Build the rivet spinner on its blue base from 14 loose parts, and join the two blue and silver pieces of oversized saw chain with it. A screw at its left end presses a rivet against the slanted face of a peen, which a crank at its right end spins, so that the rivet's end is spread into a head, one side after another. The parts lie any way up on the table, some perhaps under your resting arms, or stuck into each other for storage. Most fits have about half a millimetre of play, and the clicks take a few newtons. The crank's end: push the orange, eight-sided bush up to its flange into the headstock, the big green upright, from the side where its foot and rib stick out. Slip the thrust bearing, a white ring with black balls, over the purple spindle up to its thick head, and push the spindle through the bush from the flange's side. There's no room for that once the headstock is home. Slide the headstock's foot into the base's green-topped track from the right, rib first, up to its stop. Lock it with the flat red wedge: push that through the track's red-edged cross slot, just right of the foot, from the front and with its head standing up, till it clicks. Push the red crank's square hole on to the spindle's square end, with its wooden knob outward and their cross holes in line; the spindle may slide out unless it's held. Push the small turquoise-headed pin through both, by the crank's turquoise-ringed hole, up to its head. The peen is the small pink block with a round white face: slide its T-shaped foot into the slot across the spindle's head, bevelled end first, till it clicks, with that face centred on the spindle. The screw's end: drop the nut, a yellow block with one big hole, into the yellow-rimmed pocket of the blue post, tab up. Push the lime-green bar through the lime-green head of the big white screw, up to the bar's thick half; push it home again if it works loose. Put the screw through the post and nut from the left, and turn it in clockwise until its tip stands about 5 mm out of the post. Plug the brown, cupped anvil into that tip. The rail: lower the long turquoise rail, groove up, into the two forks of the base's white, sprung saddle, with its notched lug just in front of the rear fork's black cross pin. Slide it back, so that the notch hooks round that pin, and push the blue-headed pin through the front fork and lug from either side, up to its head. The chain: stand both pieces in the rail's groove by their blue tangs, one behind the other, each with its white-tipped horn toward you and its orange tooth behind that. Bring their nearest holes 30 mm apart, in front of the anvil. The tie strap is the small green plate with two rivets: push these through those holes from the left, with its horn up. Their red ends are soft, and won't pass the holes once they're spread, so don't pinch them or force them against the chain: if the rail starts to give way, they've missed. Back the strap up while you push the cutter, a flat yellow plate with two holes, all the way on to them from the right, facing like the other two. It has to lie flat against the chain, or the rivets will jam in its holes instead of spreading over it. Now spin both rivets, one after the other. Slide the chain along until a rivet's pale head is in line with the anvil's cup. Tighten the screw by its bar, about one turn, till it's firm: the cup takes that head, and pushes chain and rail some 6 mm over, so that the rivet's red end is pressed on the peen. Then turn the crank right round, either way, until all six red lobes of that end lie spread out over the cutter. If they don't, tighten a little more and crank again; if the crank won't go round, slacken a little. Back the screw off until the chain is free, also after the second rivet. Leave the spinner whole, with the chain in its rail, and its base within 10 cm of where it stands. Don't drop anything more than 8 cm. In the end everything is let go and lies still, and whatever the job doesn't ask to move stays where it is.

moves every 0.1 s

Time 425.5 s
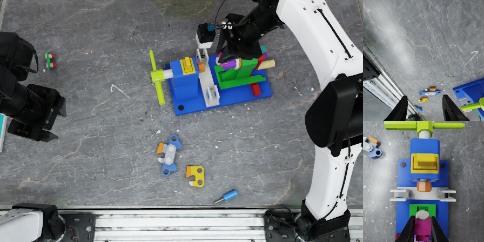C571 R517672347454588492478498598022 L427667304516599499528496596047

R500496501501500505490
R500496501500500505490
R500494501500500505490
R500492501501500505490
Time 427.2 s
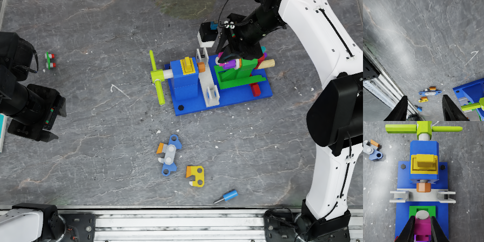C571 R517671347450586491478498598022 L427667304516599499528496596047

R500497501
R500498500
hold
hold
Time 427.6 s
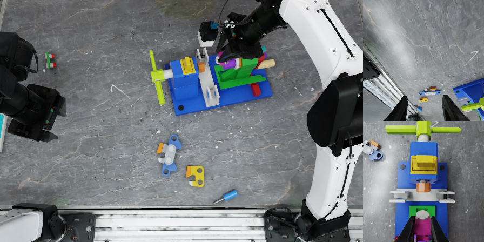C571 R517671347450586492478497598022 L427667304516599499528496596047

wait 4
R500502500
R500503500
R500503500
R500503500
R500503499
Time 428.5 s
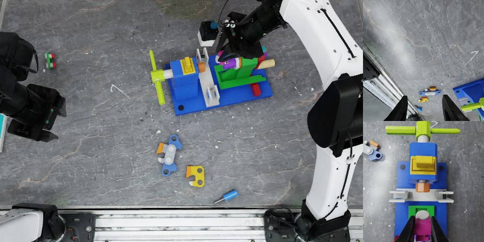C571 R517671347450586492479496598022 L427667304516599499528496596047

R500503499
R500502499
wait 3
R500501500
R500503500
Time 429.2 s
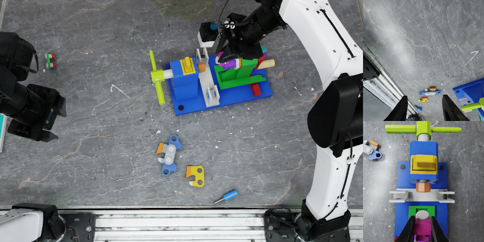C571 R517671347450586492478497598022 L427667304516599499528496596047

R500503500
R500502500
hold
hold
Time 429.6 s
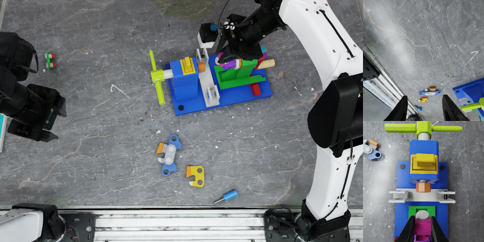C571 R517672347450586492478497598022 L427667304516599499528496596047

hold
R500502500
R500504500501501499490
R500504500
R501502501
R501501502
